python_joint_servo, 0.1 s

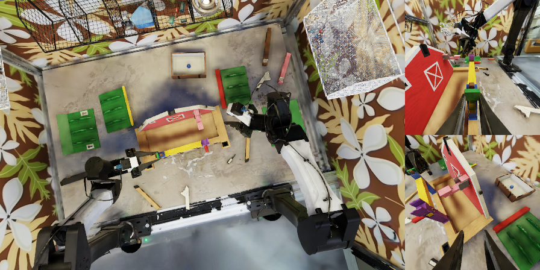R joints -3 85 53 -25 -49 -43, 342 -188 155, 38 74 -56, 85 -51 -10, 31. L joints -8 97 25 60 77 13, 264 97 152, 6 -100 -3, -100 -6 -2, 23. Camera 248 -70 867, 8 -2 -100, -21 -98 0
right.servo_j([-0.054, 1.479, 0.928, -0.444, -0.855, -0.754])
right.gripper.move(0.031)
left.servo_j([-0.145, 1.698, 0.434, 1.053, 1.346, 0.235])
left.gripper.move(0.023)

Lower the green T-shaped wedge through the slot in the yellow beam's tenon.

left.servo_j([-0.141, 1.737, 0.425, 1.100, 1.346, 0.222])
left.gripper.move(0.000)
